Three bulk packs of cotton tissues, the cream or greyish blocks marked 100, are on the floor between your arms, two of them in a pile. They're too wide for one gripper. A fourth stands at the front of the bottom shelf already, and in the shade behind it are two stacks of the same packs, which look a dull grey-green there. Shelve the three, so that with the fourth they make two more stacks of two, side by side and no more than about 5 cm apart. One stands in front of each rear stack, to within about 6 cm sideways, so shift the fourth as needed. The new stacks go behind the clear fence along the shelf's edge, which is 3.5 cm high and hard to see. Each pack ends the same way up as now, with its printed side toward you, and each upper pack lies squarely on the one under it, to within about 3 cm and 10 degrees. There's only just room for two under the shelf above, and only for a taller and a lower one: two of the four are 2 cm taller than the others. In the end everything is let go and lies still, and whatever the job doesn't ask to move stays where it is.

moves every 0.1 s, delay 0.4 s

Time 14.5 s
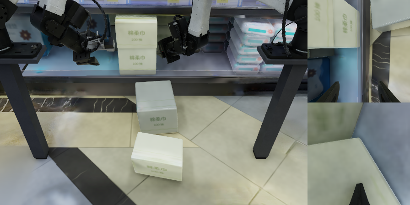C541 R506652510447556564535583457000 L453628460539573556501560420060

R458519481498495501500 L490506493
R472521485498497500500 L492505494
R484523489 L497502497
R493511496499499499500 L504497502501500499500
R496500502501500499500 L509495504500500498500
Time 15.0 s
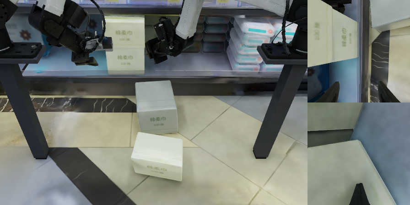C541 R491653510446555563536584458000 L451629460538574555501559419060

R498500501 L508496503
L508496503
R498500501 L507496503
R498499502 L507497503
R498499502 L507497503
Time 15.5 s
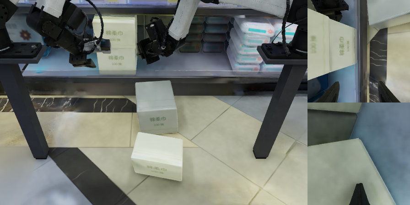C541 R486653510445555563536583458000 L450629459538575554500559419060

R498499501 L506498502
L505498502
L503499501
L502500501
hold
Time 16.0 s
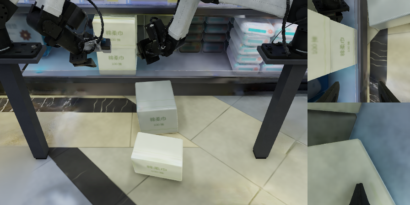C541 R486653510446555563536583458000 L451629459539575554500559419060

hold
hold
hold
hold
hold
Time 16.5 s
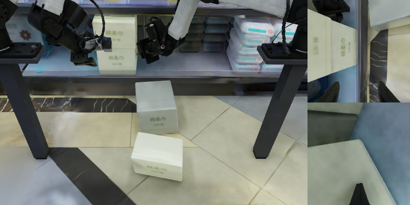C541 R485653510446555563536583458000 L451629460538575554501558419060

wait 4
R495478500504500506500 L501496501502500498500
R490454501507501510500 L502492502502500497500
R497454485505500510500 L502493502502500497500
R501455471502500507500 L503493503502500497500
R505457456499501505500 L502495502502499497500
R509463445496501502500 L501496501501499498500
R514473437496500499500 L503501496499498500500
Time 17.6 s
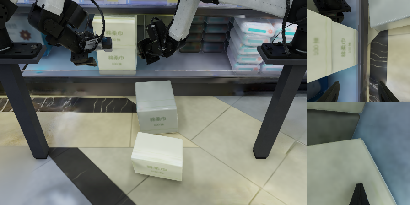C541 R486651507444552564535585461000 L452628460539574554501558419060

R519480434497499496500 L504507491498497503500
R528489437500497492500 L511511485497497504500
R535496440503495488500 L514514482496496505500
R542503442504493486500 L518515479496495506500
R546509442505492485500 L519516476495495507500
